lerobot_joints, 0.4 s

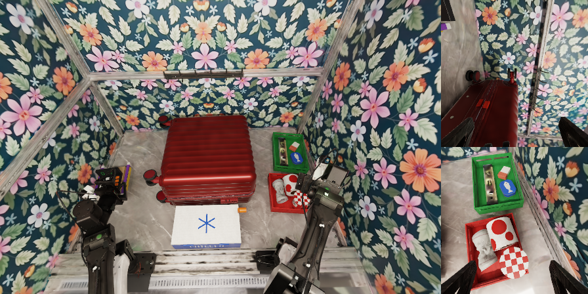R joints -35 51 53 -48 -11 -10, 235 -430 220, 66 -24 -71, -35 -94 0, 83. L joints 25 22 16 5 27 -91, 260 340 241, 100 -3 -5, 5 2 100, 91. Camera -135 -72 897, 64 0 -77, -2 -100 -2
{"right_j1.pos": -34.8, "right_j2.pos": 50.6, "right_j3.pos": 52.8, "right_j4.pos": -47.5, "right_j5.pos": -11.4, "right_j6.pos": -10.1, "right_grip.pos": 88, "left_j1.pos": 25.1, "left_j2.pos": 21.5, "left_j3.pos": 15.7, "left_j4.pos": 4.7, "left_j5.pos": 27.3, "left_j6.pos": -91.3, "left_grip.pos": 97}

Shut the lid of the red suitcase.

{"done": true}
